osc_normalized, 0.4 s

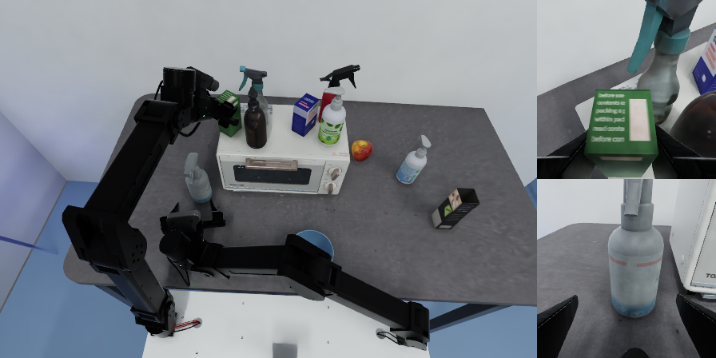R 307 261 65, 97 14 -19, 14 -99 0, 92. L 473 161 293, 70 -47 -53, -56 -83 -1, 36. Camera -125 41 845, 56 1 -83, 3 -100 1

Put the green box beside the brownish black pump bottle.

[0.000, 0.000, 0.000, 0.000, 0.000, 0.000, -1.00, -0.001, 0.000, -0.038, 0.000, 0.000, 0.000, 1.00]
